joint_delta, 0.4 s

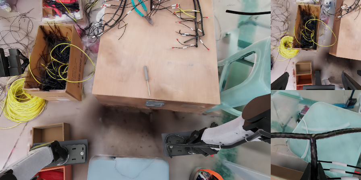R joints -39 104 108 -58 31 41, 303 -622 280, 9 -71 -70, -100 -4 -8, 11. L joints 12 77 98 -84 7 10, 273 309 312, 47 -2 -88, 0 -100 3, 92. Camera 51 -15 731, 28 -5 -96, -7 -100 3

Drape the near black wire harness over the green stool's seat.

R449625620462523541489
